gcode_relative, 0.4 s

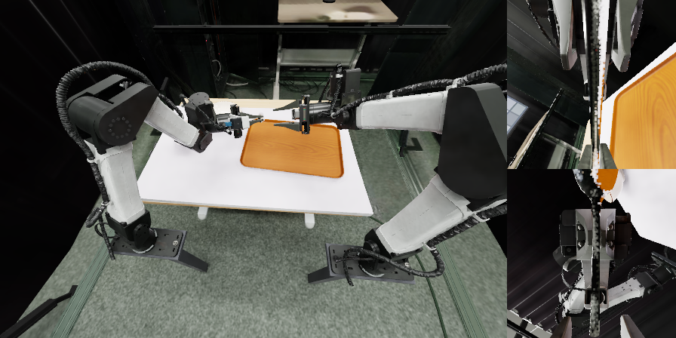R 332 -48 203, 2 98 -18, -59 -13 -79, 36. L 370 6 164, 20 -98 2, -60 -14 -79, 6. Camera -97 -29 559, 56 8 -82, 9 -100 -3

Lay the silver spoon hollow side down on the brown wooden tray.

T1 G91 G1 X0.7 Y21.9 Z-2.8 A0.2 B-0.2 C-0.3 S36.4
T2 G91 G1 X0.0 Y0.0 Z0.0 A0.0 B0.0 C0.0 S0.0
